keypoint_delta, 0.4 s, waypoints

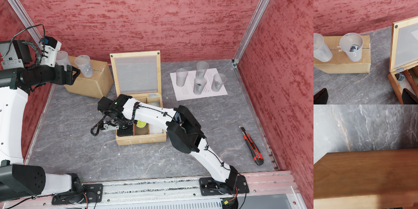R -148 771 362, -6 99 8, -7 -9 99, 47. L -344 486 480, 22 60 76, 96 -2 -27, 93. Camera 821, -1 83 55, 100 1 0

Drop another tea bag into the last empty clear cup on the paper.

R500510501496495543503504451 L500500500505500499496500502
